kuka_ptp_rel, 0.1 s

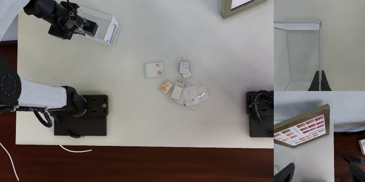R joints -14 77 98 -83 -7 -12, 277 -357 312, 48 0 -88, 0 -100 0, 94. L joints 3 93 58 -65 15 116, 230 279 61, -16 -27 -95, -93 38 5, 3. Camera 5 5 709, 6 16 -99, -1 -99 -16

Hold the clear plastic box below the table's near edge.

L: PTP_REL {A1 0.13, A2 -0.75, A3 1.08, A4 -1.71, A5 0.00, A6 0.14}
L: GRIP(0.0)
